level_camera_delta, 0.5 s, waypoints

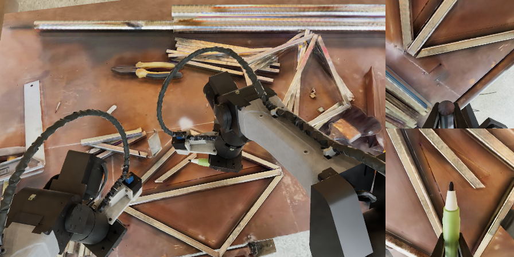R 57 640 250, -16 99 -4, 12 6 99, 16. L -161 623 94, 15 99 4, 80 -9 -59, 18. Camera 702, 0 88 47, 100 0 0

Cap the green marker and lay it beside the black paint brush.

R481466464487518518485 L504446532517451443486
